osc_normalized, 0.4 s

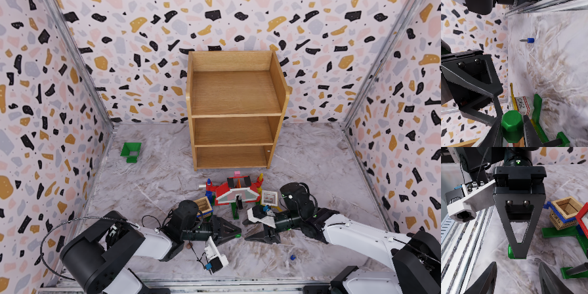R 171 -35 121, -6 88 -46, 100 4 -4, 45. L 170 1 106, 4 -96 -26, -6 26 -96, 20. Camera -127 69 883, 64 -3 -77, -2 -100 2

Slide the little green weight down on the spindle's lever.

[-0.036, 0.107, -0.079, -0.001, 0.022, 0.009, 0.01, 0.000, 0.000, -0.005, 0.008, 0.005, 0.004, 0.86]
